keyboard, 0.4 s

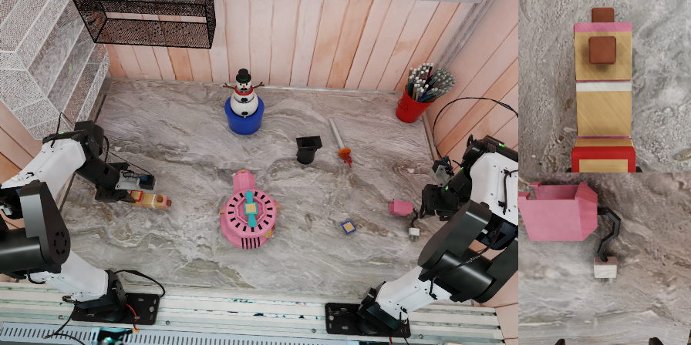R 449 738 308, -1 100 -6, 99 0 -15, 47. L -326 783 380, 30 95 3, -9 6 -99, 31. Camera 853, 2 86 50, 100 -2 0

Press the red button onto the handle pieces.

L> d1 r1 w8 k2 q30 l2 x12
